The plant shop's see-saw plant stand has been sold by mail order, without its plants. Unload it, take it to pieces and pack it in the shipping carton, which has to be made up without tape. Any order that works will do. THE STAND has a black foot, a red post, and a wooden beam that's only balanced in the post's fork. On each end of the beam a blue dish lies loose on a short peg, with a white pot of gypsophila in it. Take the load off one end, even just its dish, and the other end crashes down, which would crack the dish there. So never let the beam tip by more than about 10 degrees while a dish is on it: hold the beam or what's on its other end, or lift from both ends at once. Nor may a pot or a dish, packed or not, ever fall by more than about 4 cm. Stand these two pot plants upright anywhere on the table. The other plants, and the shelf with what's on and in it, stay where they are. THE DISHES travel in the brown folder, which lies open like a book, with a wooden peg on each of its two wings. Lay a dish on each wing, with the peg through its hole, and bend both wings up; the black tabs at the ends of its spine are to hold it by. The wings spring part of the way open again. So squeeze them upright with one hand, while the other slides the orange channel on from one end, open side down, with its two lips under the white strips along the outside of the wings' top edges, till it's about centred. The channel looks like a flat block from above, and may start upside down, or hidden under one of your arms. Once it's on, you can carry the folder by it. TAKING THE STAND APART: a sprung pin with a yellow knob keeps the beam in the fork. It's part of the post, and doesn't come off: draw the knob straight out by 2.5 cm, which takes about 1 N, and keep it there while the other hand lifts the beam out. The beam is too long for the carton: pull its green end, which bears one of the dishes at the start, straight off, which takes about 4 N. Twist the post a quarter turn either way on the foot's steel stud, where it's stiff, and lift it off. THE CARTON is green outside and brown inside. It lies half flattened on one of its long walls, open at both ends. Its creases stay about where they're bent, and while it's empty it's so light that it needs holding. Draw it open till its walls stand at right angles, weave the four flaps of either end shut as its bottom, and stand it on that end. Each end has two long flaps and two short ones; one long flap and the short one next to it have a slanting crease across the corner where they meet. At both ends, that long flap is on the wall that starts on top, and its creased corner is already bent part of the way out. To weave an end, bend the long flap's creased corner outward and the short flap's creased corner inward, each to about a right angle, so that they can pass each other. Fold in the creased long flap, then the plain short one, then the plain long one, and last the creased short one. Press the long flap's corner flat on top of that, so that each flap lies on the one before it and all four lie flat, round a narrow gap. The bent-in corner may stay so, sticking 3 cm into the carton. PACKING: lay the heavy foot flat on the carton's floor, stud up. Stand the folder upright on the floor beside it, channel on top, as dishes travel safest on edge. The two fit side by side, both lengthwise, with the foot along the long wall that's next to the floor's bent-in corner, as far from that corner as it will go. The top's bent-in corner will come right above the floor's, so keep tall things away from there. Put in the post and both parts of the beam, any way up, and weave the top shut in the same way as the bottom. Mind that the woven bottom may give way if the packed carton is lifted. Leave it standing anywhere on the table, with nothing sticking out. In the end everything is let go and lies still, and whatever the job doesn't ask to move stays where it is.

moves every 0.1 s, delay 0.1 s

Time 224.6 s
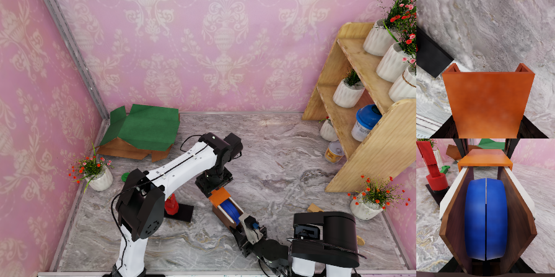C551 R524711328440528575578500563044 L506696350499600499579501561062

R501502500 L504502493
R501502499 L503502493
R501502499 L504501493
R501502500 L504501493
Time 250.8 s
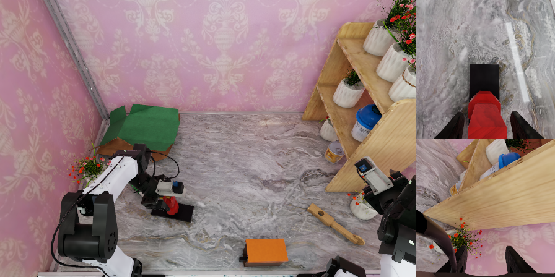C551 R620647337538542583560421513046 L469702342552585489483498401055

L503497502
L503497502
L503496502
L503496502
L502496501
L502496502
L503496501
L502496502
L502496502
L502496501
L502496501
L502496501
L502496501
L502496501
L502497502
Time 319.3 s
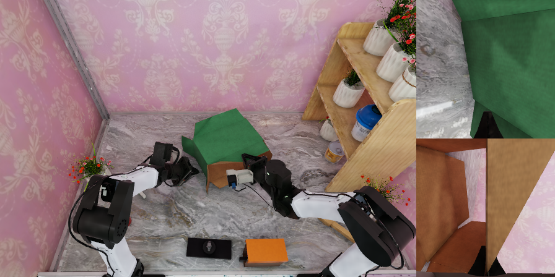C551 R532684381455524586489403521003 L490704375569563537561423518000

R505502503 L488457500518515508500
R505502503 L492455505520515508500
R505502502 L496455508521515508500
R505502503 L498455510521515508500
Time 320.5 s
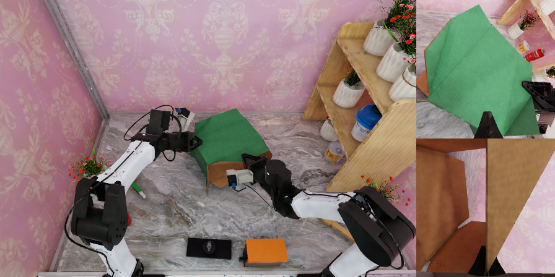C551 R532684381455524586489403521003 L497674390575553540566448446000

R505502502 L521486523521514508500
R505502502 L522490524521514508500
R504502502 L523494525521514509500
R503502501 L524495527522514508500
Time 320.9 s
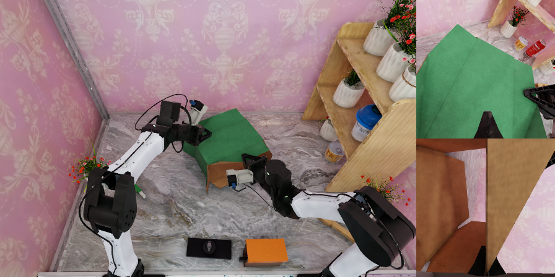C551 R532684381455524586489403521003 L504672396577551538560462430000

R503502501 L524498525522513508500
R503501501 L521500521520511507500
R503501502 L517500519518509506500
R503502501 L512499517515507505500
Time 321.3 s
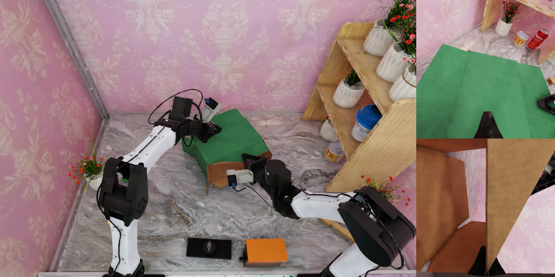C551 R532684381455524586489403521003 L514675402580549535549481415000

R503502501 L508498516513505504500
R503502501 L506497514511504503500
R503502501 L505497512510503503500
R503502501 L505498510509502503500
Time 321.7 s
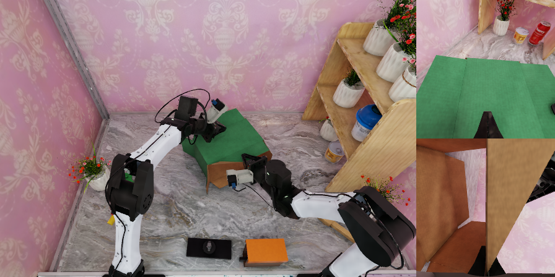C551 R532684381455524586489403521003 L517676405580549534544489411000

R503502501 L505497510508502502500
R502502501 L504497511508502502500
R502502501 L503497512507501502500
R501502500 L500497510505500502500
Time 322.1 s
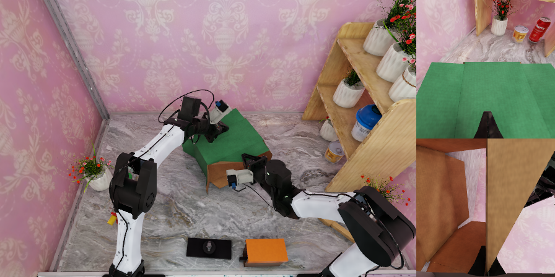C551 R532684381455524586489403521003 L520677406581548534541495409000

R501502500 L499495508504499502500
R501501500 L498494506503499501500
R502502501 L497494506503498501500
R502502501 L497495506502498501500
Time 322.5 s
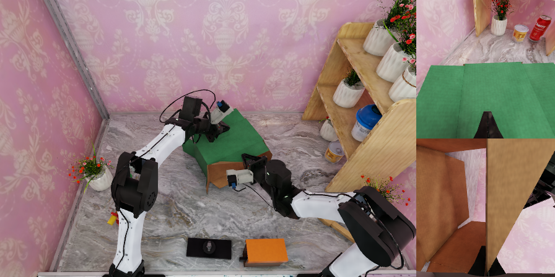C551 R532684381455524586489403521003 L521677407581547534540497408000

R502502501 L497495506502498501500
L497495506
L497495506
L497495506
L496495506
L496496506
L497497505
L497498505
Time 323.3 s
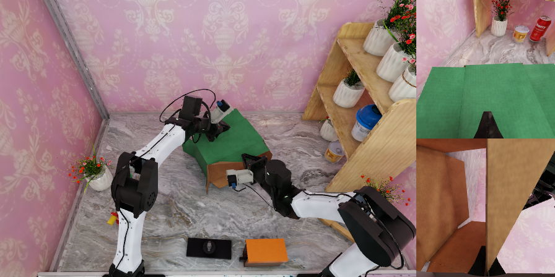C551 R532684381455524586489403521003 L521677407581547534540498408000

L496498505
L496498505
L497497505
L497497505
L497498505
L496498505
L496498505
L496498505
L496498504
L496499504
L496499504
L496499504
L496504504
L496510504
L496515503
L496521502
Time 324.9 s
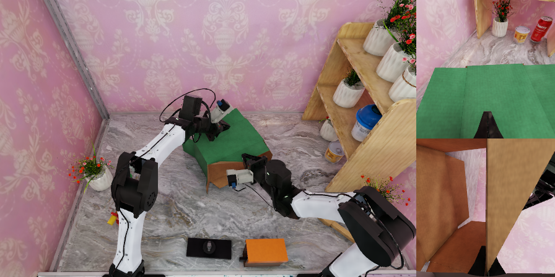C551 R533684381456524587489403521003 L521677408581546535540500408000

L495529500497498502500
L494532500496498503500
L492538497493498505500
L491543495490497506500
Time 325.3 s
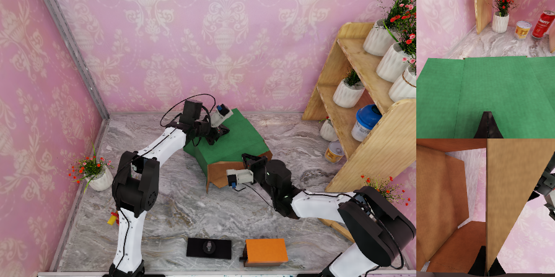C551 R533684381456524587489403521003 L521683407581548534540498408000

R500501499500500500515 L491535496492497505500
R500501499500500500515 L491534495491497506500
R499500499500500500511 L490534495491497506500
R497492499502499502500 L490534495490497506500
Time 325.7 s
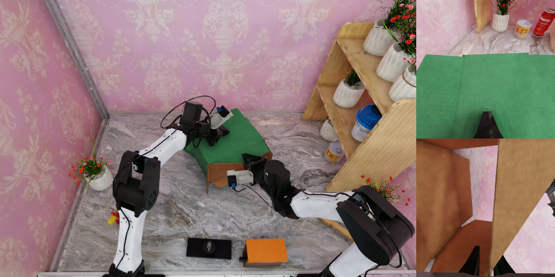C551 R533687381458527587487404524016 L521684407581547535540499408000

R497490499503498503500 L490534495490497506500
R497489500503498503500 L490534495490497506500
R496488499503498503518 L490534495490497506500
R496488499503498503518 L490534495490497506500
